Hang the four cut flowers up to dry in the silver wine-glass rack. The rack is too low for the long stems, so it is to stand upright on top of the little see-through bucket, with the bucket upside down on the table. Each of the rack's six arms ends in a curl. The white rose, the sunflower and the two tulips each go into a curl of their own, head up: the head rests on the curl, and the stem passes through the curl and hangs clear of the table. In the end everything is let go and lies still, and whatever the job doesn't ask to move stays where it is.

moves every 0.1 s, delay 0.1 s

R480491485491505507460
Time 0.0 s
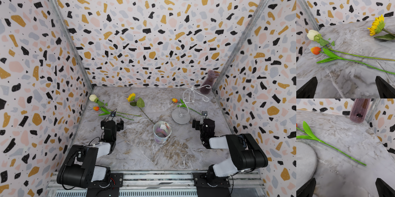C549 R605701380524542588597481483098 L445696375484534593598517511099

R461482470482510514460
R446470459476515520469
R451472451471522522489
R459493437461526521494
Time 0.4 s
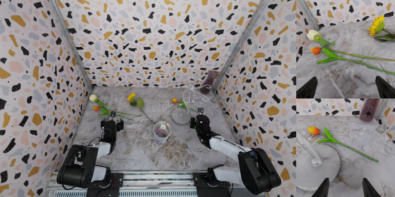C549 R588689376516551584599494484052 L445696375484534593598517511099

R460503426455526520500
R458496423455527520500
R458488423456528520500
R460487424457527520500
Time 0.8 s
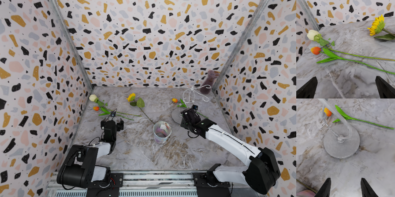C549 R565681361509583556594512467049 L445696375484534593598517511099

R461487424458526519500
R459483426459525519500
R454479428460524519500
R472485446470518513500
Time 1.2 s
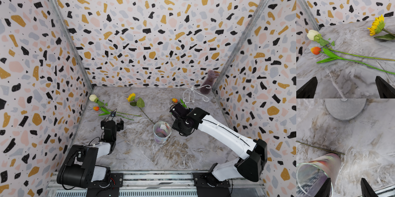C549 R550675345498596527583516447049 L445696375484534593598517511099

R490494463479513506500
R504500477487508500500
R505499487492505498500
R504499492495503498500
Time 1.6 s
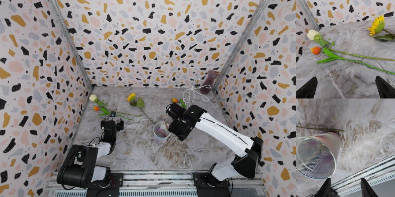C549 R544673335491599509576513436049 L445696375484534593598517511099

R504498495496502498500
R503498497
R502498498
R502499500
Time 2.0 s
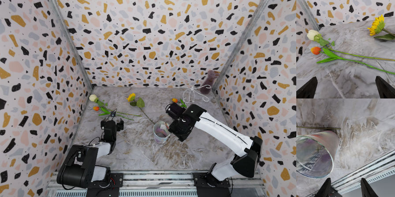C549 R544673334492600505574510434049 L445696375484534593598517511099

hold
hold
hold
hold
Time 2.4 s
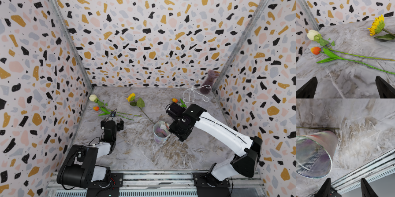C549 R545673334492600505574509434049 L445696375484534593598517511099

hold
R494514510501501500500 L502497500494499492500
R488529518 L505494501488498483500
R487535520501502500500 L509485502483497476500
R488536517 L513483501480496473500
R490530513 L517490494474496472500
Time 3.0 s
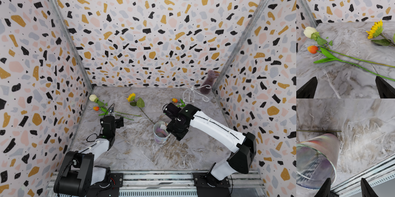C549 R542679338494600504573507433049 L446690378488542590599503512099

R490527511 L520496487470496471500
R493524508502500501494 L522492484468495471500
R495521506501500500494 L524487483468495471500
R497514503501500500488 L528482482467495472500
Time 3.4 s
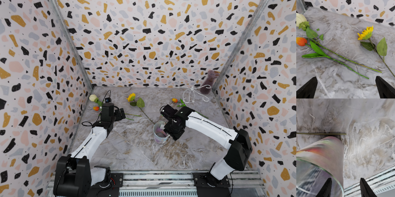C549 R540686340493600505573509433045 L452680380499561579596479517099

R499509501501500500488 L531479479467494472500
R501508500500500499488 L533475478466494472500
R502507498500500499488 L535473477466493473500
R502507498500500499488 L538476476466494473500
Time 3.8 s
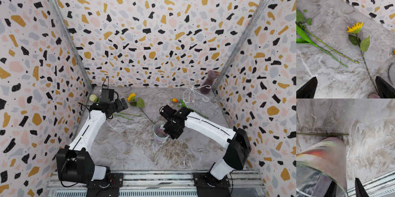C549 R539688341492599506573510433027 L460668381514577563587460529099

R502507498500500499488 L541479475465494473500
R502505498500500499489 L545485473465495473500
R501502499500500499491 L548488474465495473500
R508483490506495501494 L553494474466496472500
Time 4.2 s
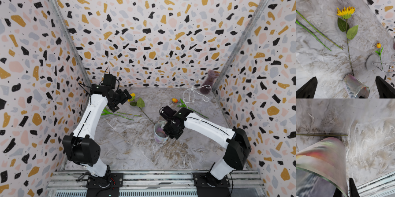C549 R539689341492600505573509432009 L471658380532584543573449545099

R515464481512490502495 L556497476466496472500
R514461481520484505495 L561506478467496472500
R506463487526480508495 L566511480468497472500
R501481499529479507504 L548509484476497479500
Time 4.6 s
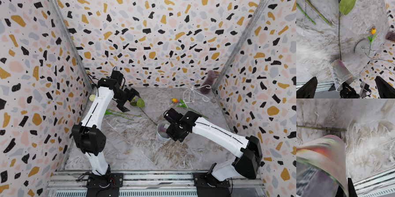C549 R542682336487598516578519441006 L488658377552582521558447562099

R495492511531479507500 L529504488484498486500
R491495523533481509500 L512501493491498492500
R489491530536482513500 L507500495494499495500
R485488535539482515500 L504502496495500497500
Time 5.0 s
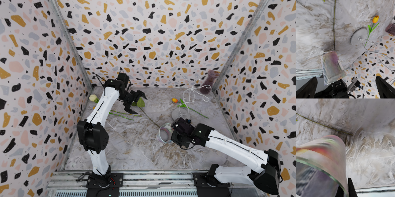C549 R545683334478591535586535464006 L497659374562577511550449570099

R482485538540482517500 L503502496495500497500
R479481543541482518500 L502503496496500498500
R476475546542481519500 L502503496496500499500
R470467547543478519500 L500504497
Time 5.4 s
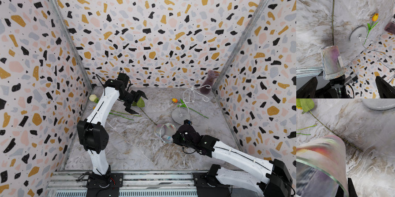C549 R546689341463575555586550489006 L498659374565576510549449571099

R466460547543476519500 L500503498
R461452548544473519500 L499502499
R460449547545472518500
R459444546546470517500
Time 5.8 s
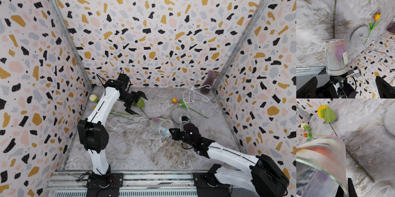C549 R541691355446553565579558519006 L498659373565576508549451572099

R458439544547469516500
R458433543548468515500
R456425544549468515500
R465428529542475513500
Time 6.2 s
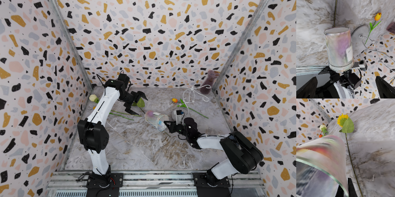C549 R533690370427531561566556550006 L498659373565576508549451572099

R477440510532482510500
R487455496522488507500
R491466496516492505500
R494472499513495504500
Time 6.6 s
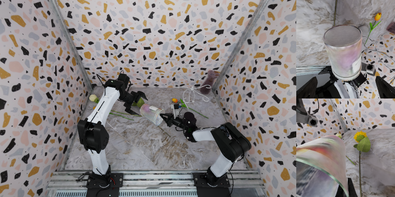C549 R527680375416512553552547571006 L498659373565576508549451572099

R495474500511496504500
R496477501509497503500
R498483502507498503500
R500490501504500502500
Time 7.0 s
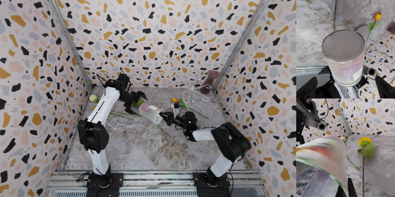C549 R525675375414506551548542577006 L498659373565576508549451572099

R501496500
hold
hold
R500502500
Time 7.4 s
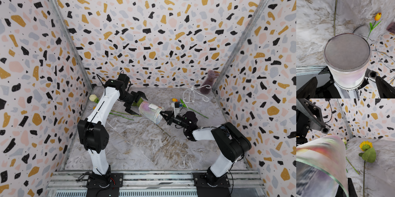C549 R526673375414503551548541578006 L498659373565576508549451572099

R500502500
R500502500
R500502500
R501502500
R501502500
R501502500
R500502500
R500502500
R500502500
R501502500
hold
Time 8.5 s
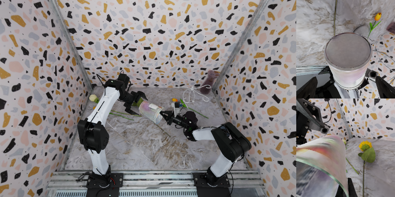C549 R526673375414503551548541577006 L498659373565576508549451572099

hold
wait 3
L501506505501500501500
L502512511502500501500
L506522515
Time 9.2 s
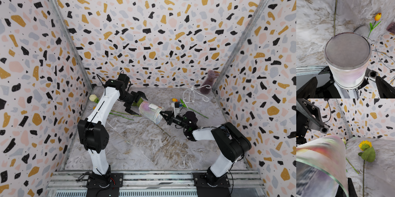C549 R526673375414504551548541577006 L498660374564576508549451572099

L510530516
L512534516
L513533516
L514525514
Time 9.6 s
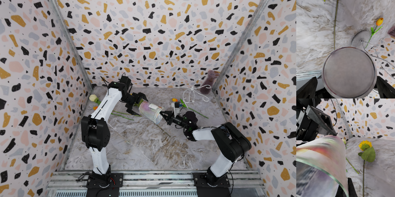C549 R526673375414504551548542577006 L499669378564577508549452573099

L512519511
L509511507
L506506503
L505504500
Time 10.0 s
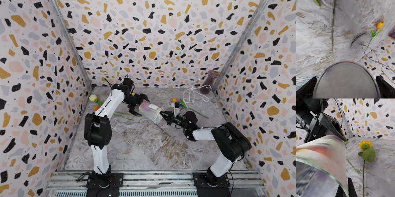C549 R526674375414504551548542577006 L502674381564576509548451572099

L504504498
L504504498
L504504497
L503502498
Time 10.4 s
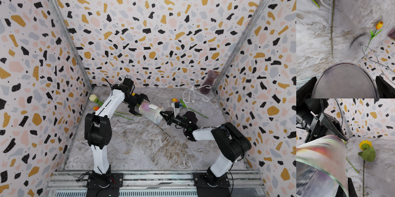C549 R526674375414504551548542577006 L502674382564576510549450572099

L502501499
hold
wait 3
L500499499500500500494
L500499500500500500494
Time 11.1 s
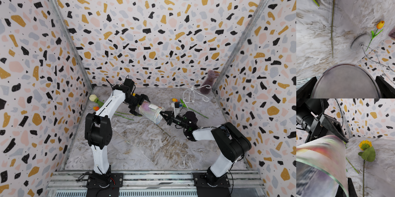C549 R526674375414504551548542577006 L503675381564576509549450572096

L500500499500500500488
L500499500500500500488
L500499499500500500488
L500499499500500500494
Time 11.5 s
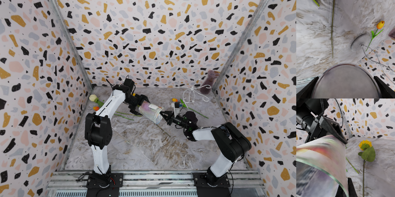C549 R526674375414504551548542577006 L503675381564577509549451572090

L500499500500500500494
L500499500500500500494
L500499500500500500504
R500500500500500500519
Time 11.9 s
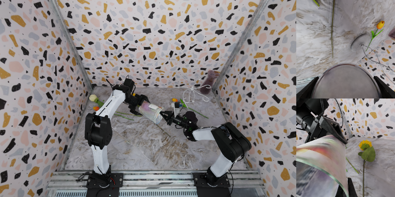C549 R526674375414504551548542577006 L503675381564577509549451572090

R500500500500500500519
R500500500500500500512
hold
hold
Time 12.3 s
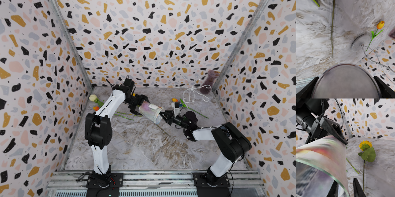C549 R526673375414504551548542577024 L503675381564577509549451572090

hold
R511500491500499499540 L495499503
R522500483500499499540 L490500507
R532499477500499499523 L486500511
R534497475 L483501513
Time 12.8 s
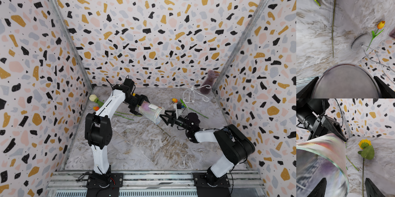C549 R532673371415504552549542576064 L502675382563577509549451572090

R535503477501497496500 L491503515509506502500
R536510478500496493500 L501503514516513504500
R543525485501492484500 L510502516524518506500
R548539489501488476500 L515502520530521508500
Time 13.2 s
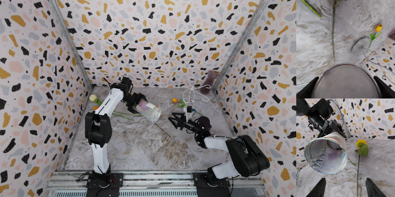C549 R546671366416505553551536578065 L499675385562578512555446564090

R557536489505485476500 L517502523533522508500
R560525485508482479500 L516502525534522509500
R558506494512481487500 L516503525535521509500
R553495503514480494500 L516504524535521510500
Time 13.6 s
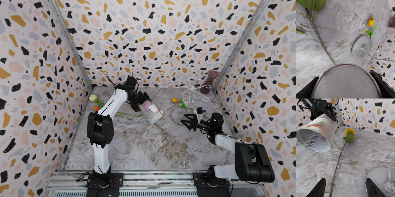C549 R569678369417521551555516582065 L506675390560577522570437533090

R544494519512482500500 L517503524535520510500
R539497528508484504500 L518497525537520509500
R533497534506487507500 L519494526539520508500
R531492540506490508500 L519492526539520508500
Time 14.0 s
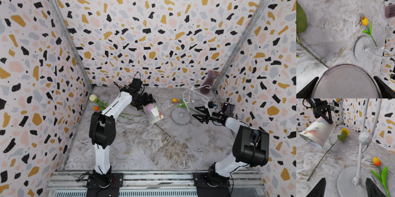C549 R585675381413520544545501589065 L511679393558576530579439504090

R518494521502493508500 L520488527540520508500
R505497502498495509500 L521483528542521507500
R496499488495497509500 L522484528542521506500
R496498489494498509500 L522485527542521506500
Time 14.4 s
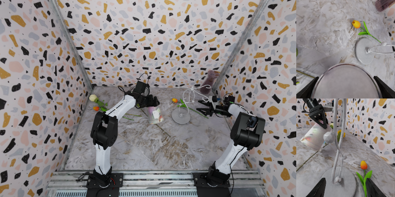C549 R591674390410516540539494592065 L518681398560569541580451466090

R498498493495499508500 L523487528542520505500
R498499495495499507500 L525489528542520505500
R499500497495499506500 L527496528542521505500
R500501498495500505500 L528504529542521505500
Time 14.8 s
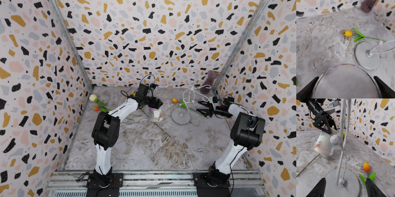C549 R591673389409513538538496592065 L525680403566557549572471437090

R500501499496500503500 L524515526536518504500
L521521521531516503500
L515513515523511500500
L510509510517507500500
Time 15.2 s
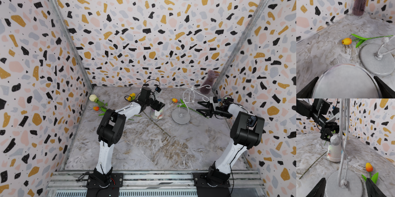C549 R591673388408512538538499592065 L530686408570548552563491423090

L505508506510504500500
L503507504506503500500
L502507503504502500514
L501507502504502500508
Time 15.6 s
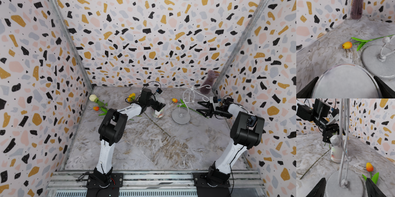C549 R591673388408512538538500592065 L532687409572543554560498420091

L501507502503502500506
L502505502503502499500
L502502503503501499500
L501499502503501499500
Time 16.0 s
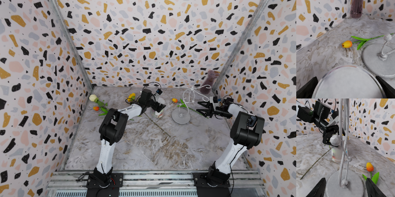C549 R591673388408512538538501592065 L532689409573543553560499420097

L500497501
L500497501
hold
hold
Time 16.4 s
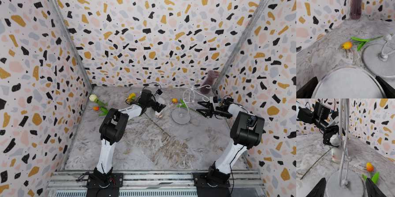C549 R591673388408512538538501592065 L532689410573542554559501419097

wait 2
R497500501501500501495 L501479501
R494500501501500502495 L502459503
R490501501501501501493 L496440501
R488497502501502499495 L490424498
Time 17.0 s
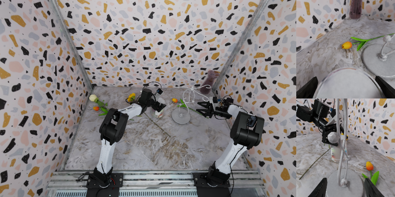C549 R590676388409511539539504592059 L533685411573543553559500419097

R485491505503504498493 L472432477502494499500
R486489509504506496495 L457444462502490498500
R485493510504508497500 L454468452503480498500
R485493513505510497500 L461484455504472497500
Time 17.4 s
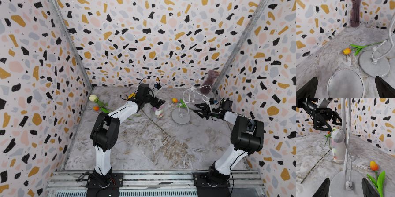C549 R586677388409512541541505591053 L526670402572541557562501421097

R484493513506512499500 L466492462506466495500
R483490514508513501500 L471491465509464494500
R484487514511513503500 L466484469511461492500
R485485515512513505500 L460478473513458491500
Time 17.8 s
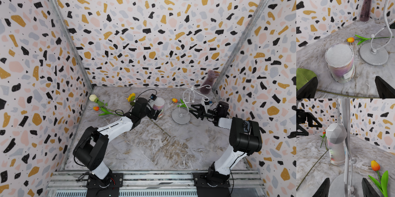C549 R579679389413512547548507587053 L518674385555541572579503438097

R486487516512511506500 L458477472514456490500
R487491515511510508500 L456480470513456490500
R488490514511508508500 L462482483510465492500
R489489512510506507500 L468483496507475493500
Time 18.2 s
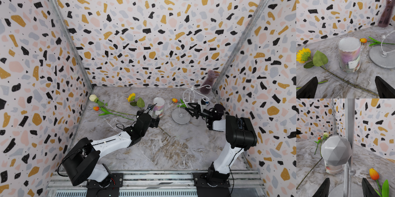C549 R574679393416504554554504584053 L511673372531532590594504466097

R491488510509505506494 L476483505506483494500
R492487510509504505494 L482486504504488496500
R494488509508504504493 L487488502503492497500
R495489509508504503495 L489489501503494497500
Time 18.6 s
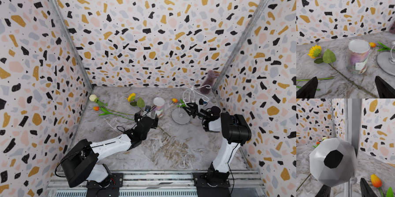C549 R570678395416497555555504584045 L506671372518528594598502480097

R498490507507504502500 L492491500502495498500
R500491506506504501500 L495494500501497499500
R501492505505504501500 L498499500
R501493505504504501500
